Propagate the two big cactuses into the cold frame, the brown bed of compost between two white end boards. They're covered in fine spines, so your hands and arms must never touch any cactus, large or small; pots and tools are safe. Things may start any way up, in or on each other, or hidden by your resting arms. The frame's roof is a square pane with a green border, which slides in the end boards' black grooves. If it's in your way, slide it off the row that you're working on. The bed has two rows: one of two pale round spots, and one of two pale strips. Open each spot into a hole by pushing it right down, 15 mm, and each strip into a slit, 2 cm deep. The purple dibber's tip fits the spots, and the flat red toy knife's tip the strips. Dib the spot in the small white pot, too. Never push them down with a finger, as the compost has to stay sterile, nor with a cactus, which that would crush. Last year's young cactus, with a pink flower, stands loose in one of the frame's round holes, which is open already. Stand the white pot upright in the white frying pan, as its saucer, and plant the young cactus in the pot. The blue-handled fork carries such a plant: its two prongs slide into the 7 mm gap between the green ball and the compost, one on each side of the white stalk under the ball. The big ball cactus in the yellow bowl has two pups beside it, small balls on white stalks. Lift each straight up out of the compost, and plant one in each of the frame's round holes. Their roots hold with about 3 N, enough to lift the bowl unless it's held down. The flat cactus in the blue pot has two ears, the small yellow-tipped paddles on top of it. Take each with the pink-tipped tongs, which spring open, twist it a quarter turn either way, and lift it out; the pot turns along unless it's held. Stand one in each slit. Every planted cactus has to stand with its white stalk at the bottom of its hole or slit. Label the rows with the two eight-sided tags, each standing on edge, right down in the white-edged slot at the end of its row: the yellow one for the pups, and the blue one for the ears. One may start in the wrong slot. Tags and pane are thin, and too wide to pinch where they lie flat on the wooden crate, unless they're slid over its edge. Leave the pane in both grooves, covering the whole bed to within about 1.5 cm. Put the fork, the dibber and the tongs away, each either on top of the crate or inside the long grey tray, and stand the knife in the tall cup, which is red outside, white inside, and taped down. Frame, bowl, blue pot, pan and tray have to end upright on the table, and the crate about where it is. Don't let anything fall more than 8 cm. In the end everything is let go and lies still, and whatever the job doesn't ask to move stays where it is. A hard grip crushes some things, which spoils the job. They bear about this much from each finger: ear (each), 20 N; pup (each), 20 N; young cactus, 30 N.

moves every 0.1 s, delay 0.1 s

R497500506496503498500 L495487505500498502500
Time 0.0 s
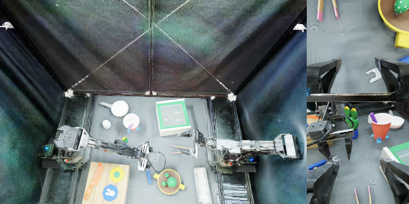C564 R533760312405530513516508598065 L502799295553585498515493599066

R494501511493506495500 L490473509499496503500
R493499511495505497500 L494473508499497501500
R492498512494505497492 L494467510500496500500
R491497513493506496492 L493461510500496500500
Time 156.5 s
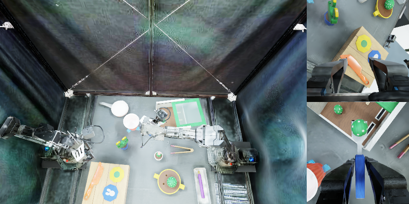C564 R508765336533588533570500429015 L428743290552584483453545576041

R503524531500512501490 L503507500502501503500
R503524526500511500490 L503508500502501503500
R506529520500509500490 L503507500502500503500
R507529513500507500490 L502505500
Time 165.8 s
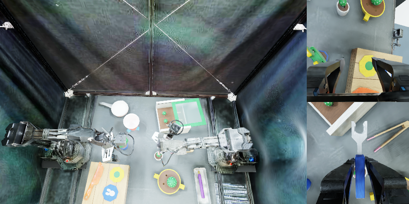C564 R522766313517593533584504446015 L459756293547585475494531595053

R522508476500493498490 L528503507503510494500
R526510470500491498490 L533507509503512493500
R518507478500493499490 L524501507501507494500
R520508479500493499490 L525501507501506494507
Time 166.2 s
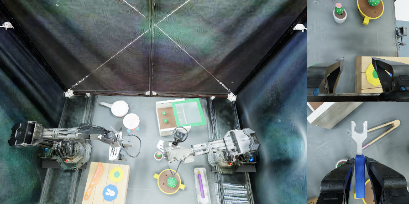C564 R529768304515592535589503454015 L468761295546584472508528596053

R524509477500493498490 L529503506502510493507
R528510471500491498490 L533506507503512493500
R520508479499493499490 L523500507501507494500
R520508480499493499490 L523500506501507494500
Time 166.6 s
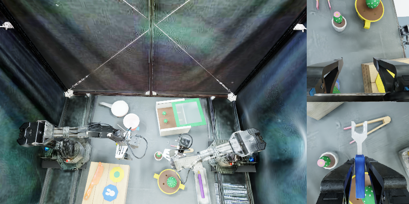C564 R536771295513592536593502462015 L476766297545583469521524595059

R524510479500493499490 L528503507502509493500
R529512472500491498490 L532506508503511492500
R521510479500493498490 L523501506501506494500
R521511480500493498490 L522500508501506493506
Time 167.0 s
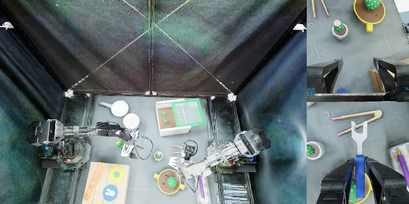C564 R543773287510592537596502471015 L484772299545582465534520592059

R523513479500493499490 L525504511502509492506
R528515473500491499490 L529508514503511491500
R521512481500493499490 L522501511502506493500
R521512482499493499490 L519503510501506493500
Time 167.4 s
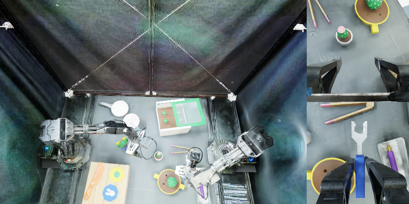C564 R551776278506593537598502480015 L491778302544581462546515588064

R524514480500493498490 L521505510501509491500
R528517474500490498490 L524509512501511490500
R522513482500493498490 L518501510501506492500
R522513483500493499490 L517500506500505491500
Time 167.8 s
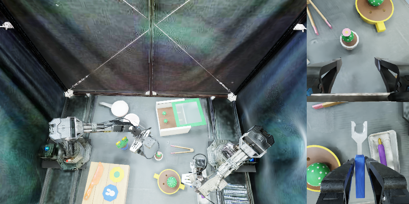C564 R557779271503593537599501488015 L495784304544580459556511582064

R522513484500494499490 L517501503499507490500
R524514482500492499490 L517502502499507491500
R521512485500493499490 L515499503499505492500
R515510491500496499490 L513494502499503493500
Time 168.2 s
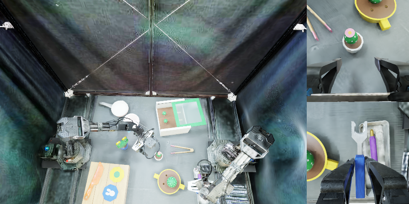C564 R564783263499593535600502497015 L500790305545576454565506576064

R513510494501497498490 L513491501499502493500
R511511496501497498490 L513490501499502493500
R511511497502497498490 L512489501499502493500
R510511497502498498490 L511488501499502493500
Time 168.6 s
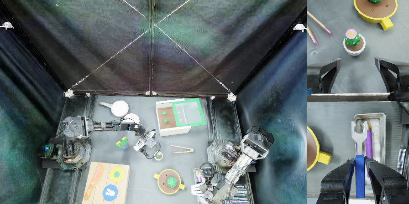C564 R567784260497594534600502501015 L502793305546575452568505573064

R509511498502498498490 L511488502499501494500
R509511499502498498490 L510488501499501494500
R509511499 L510488501500501495500
R508510500502498498490 L509487501500501495500
